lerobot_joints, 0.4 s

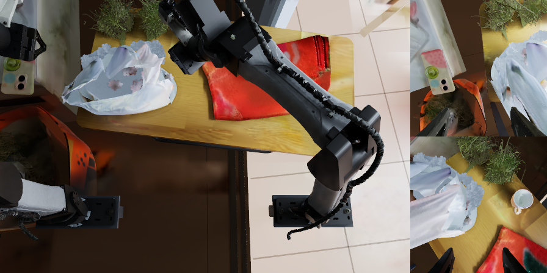R joints 42 111 104 -49 -3 -1, 363 32 206, 38 41 -83, 71 -71 -3, 56. L joints 14 92 99 -76 10 24, 349 366 255, 37 -10 -92, -22 -98 1, 70. Camera -2 0 871, 23 -3 -97, 0 -100 3
{"right_j1.pos": 42.4, "right_j2.pos": 110.8, "right_j3.pos": 104.1, "right_j4.pos": -49.2, "right_j5.pos": -2.9, "right_j6.pos": -1.3, "right_grip.pos": 60, "left_j1.pos": 13.9, "left_j2.pos": 92.4, "left_j3.pos": 99.1, "left_j4.pos": -76.2, "left_j5.pos": 10.4, "left_j6.pos": 24.4, "left_grip.pos": 75}

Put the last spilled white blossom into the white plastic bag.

{"right_j1.pos": 32.9, "right_j2.pos": 93.6, "right_j3.pos": 90.1, "right_j4.pos": -55.9, "right_j5.pos": 0.4, "right_j6.pos": 4.0, "right_grip.pos": 73, "left_j1.pos": 13.9, "left_j2.pos": 92.4, "left_j3.pos": 99.1, "left_j4.pos": -76.2, "left_j5.pos": 10.4, "left_j6.pos": 24.4, "left_grip.pos": 75}
